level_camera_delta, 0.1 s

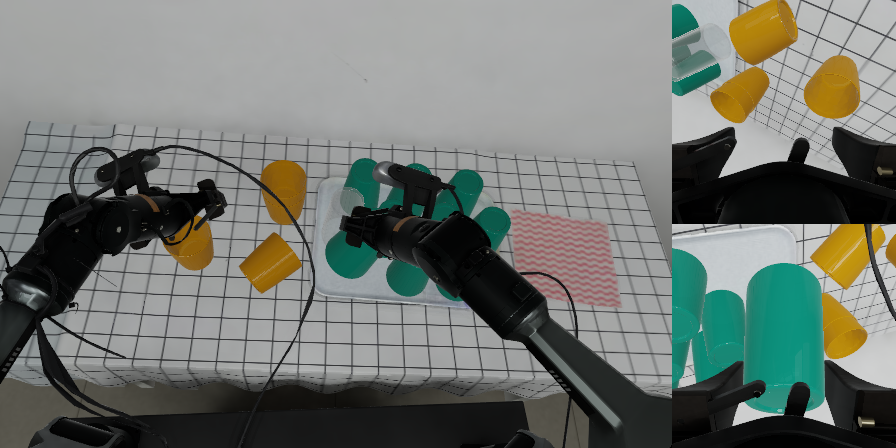R 103 607 302, -22 83 51, -95 -29 7, 64. L -177 631 332, 23 83 51, -89 39 -23, 99. Camera 838, 7 89 45, 100 -8 0

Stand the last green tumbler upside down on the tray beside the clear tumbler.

R502512503507496477459 L481529502505504525501
